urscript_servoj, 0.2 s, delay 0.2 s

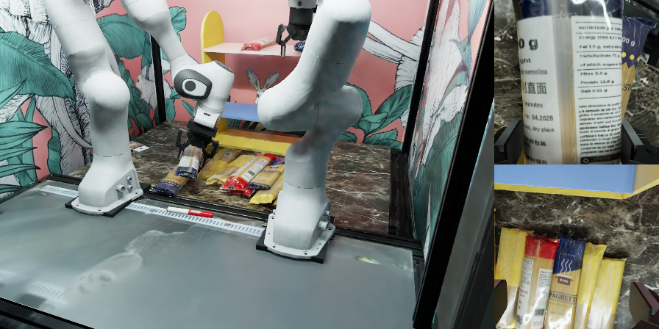R joints 30 -34 -10 -136 -5 108 -25, 383 -183 408, 9 6 -99, 4 -100 -5, 85. L joints -37 -14 -24 -167 -3 134 59, 137 104 91, -12 34 -93, -30 88 36, 63. Camera -897 -459 598, 86 30 -41, 33 -94 0
servoj([0.5178, -0.5919, -0.1754, -2.3701, -0.0854, 1.8901, -0.4329]) # right
rq_move(0) # right
servoj([-0.6464, -0.2509, -0.4149, -2.9216, -0.0440, 2.3345, 1.0239]) # left
rq_move(66) # left

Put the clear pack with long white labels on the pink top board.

servoj([-0.7098, -0.5937, -0.3200, -2.9508, -0.1226, 2.1269, 1.2101]) # left
rq_move(184) # left
